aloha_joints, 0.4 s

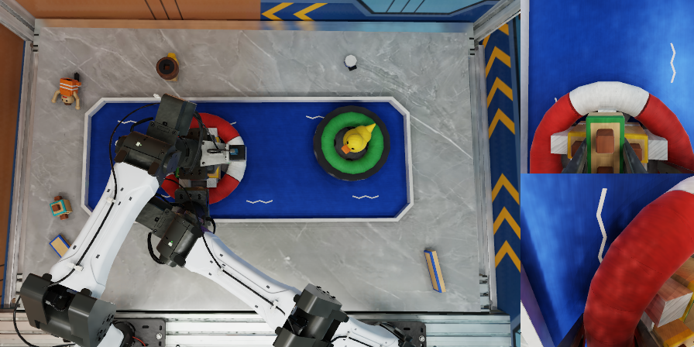R joints 59 146 132 -65 19 -33, 321 129 37, 38 0 -92, 92 1 38, 39. L joints -21 121 101 -55 23 67, 413 84 93, 9 -44 -89, -100 -2 -9, 31. Camera 301 -10 860, 10 -1 -100, 1 -100 1
[-0.364, 2.110, 1.755, -0.968, 0.399, 1.175, 0.33, 1.038, 2.544, 2.296, -1.129, 0.339, -0.580, 0.42]

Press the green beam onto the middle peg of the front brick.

[-0.365, 2.109, 1.758, -0.981, 0.404, 1.177, 0.00, 1.038, 2.544, 2.296, -1.129, 0.339, -0.580, 0.00]
